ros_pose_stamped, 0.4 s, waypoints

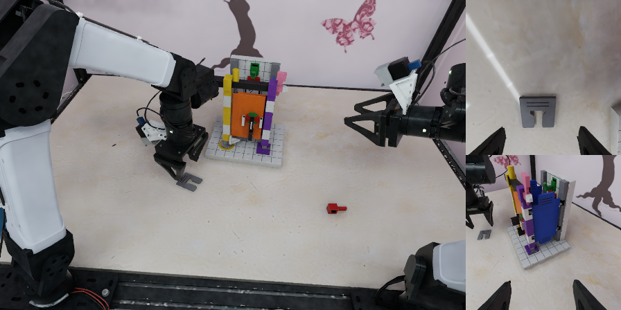R 317 -230 191, 52 79 -31, 83 -55 -1, 59. L 280 126 47, 1 -2 -100, 92 -39 2, 70. Camera -193 5 543, 72 2 -69, 5 -100 3
right_pose: {position: {x: 0.3166, y: -0.2301, z: 0.1908}, orientation: {x: -0.715, y: -0.379, z: -0.515, w: 0.281}}
right_gripper: {position: 0.0591}
left_pose: {position: {x: 0.2804, y: 0.1262, z: 0.0472}, orientation: {x: 0.834, y: 0.552, z: 0.000, w: 0.013}}
left_gripper: {position: 0.0700}

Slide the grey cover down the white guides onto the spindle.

right_pose: {position: {x: 0.3165, y: -0.2299, z: 0.1913}, orientation: {x: -0.716, y: -0.377, z: -0.515, w: 0.282}}
right_gripper: {position: 0.0597}
left_pose: {position: {x: 0.2786, y: 0.1309, z: 0.0152}, orientation: {x: 0.836, y: 0.549, z: -0.003, w: 0.007}}
left_gripper: {position: 0.0711}
